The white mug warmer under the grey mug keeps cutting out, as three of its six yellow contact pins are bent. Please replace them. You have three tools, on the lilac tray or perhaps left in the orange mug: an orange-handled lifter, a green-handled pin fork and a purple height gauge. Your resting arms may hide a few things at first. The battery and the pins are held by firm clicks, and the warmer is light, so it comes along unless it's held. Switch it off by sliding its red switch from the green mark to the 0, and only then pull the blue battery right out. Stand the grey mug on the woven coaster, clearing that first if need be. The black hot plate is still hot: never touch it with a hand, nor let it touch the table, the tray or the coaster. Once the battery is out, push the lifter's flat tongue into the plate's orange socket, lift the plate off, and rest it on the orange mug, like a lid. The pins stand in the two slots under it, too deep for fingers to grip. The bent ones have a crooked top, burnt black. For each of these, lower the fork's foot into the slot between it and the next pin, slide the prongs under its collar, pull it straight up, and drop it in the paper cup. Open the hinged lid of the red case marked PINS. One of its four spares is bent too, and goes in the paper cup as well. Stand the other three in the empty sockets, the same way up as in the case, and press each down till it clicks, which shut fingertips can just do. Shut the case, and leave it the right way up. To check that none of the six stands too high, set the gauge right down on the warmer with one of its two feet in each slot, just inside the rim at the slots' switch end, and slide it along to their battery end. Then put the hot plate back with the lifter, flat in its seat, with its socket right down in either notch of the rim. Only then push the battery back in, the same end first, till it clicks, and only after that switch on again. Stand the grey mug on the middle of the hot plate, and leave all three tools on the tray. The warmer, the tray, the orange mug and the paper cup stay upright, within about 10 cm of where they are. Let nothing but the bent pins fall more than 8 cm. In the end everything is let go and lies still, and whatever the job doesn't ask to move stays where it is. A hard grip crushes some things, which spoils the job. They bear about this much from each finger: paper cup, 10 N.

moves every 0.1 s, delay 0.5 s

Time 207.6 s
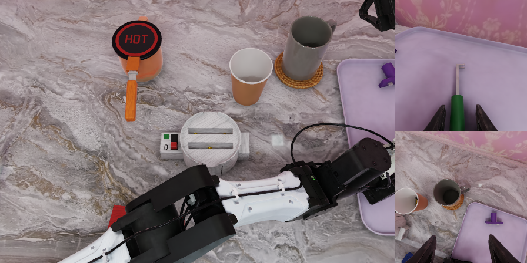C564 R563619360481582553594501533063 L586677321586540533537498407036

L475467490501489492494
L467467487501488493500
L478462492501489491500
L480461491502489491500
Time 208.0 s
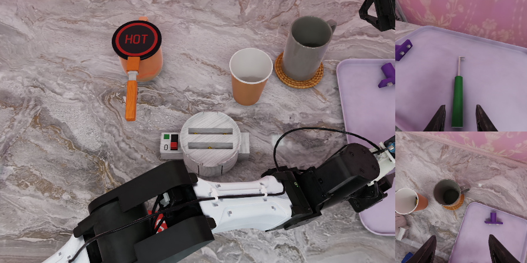C564 R563619360481582553594501533063 L575671315582543537541499409036

L476465490501488491500
L466471487500487493500
L475471491500489493500
L476471492501488493493
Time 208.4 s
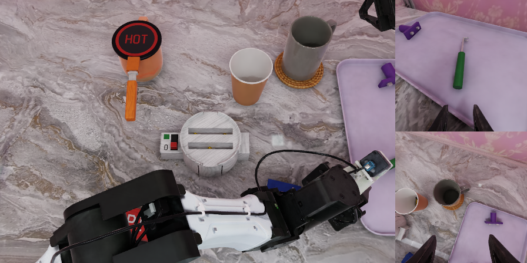C564 R563619360481582553594501533063 L564673310577547543549499413030

L473472491501487493493
L465477486500486494500
L474476489500489494500
L474476491500488493500
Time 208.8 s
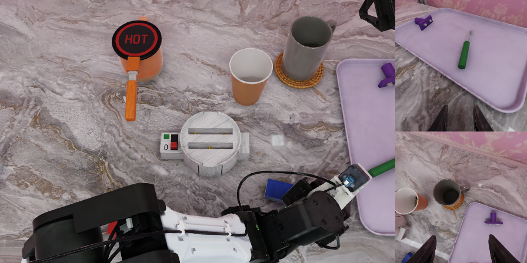C564 R563619360481582553594501533063 L554672304573548549556499417030

L471478491500487494500
L463483487499485495500
L472483490499488495500
L470485489499487496493
